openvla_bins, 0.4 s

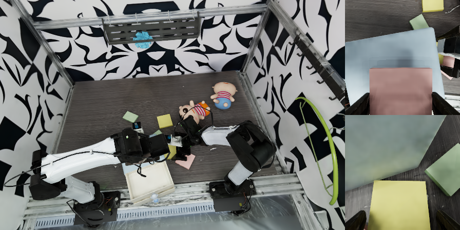R 5 176 942, -63 46 63, -3 -82 57, 87. L -116 153 744, -4 18 98, 98 -16 7, 73. Camera 909, -2 -55 -83

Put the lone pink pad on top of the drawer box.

128 128 128 128 128 128 254 128 128 128 128 128 128 171
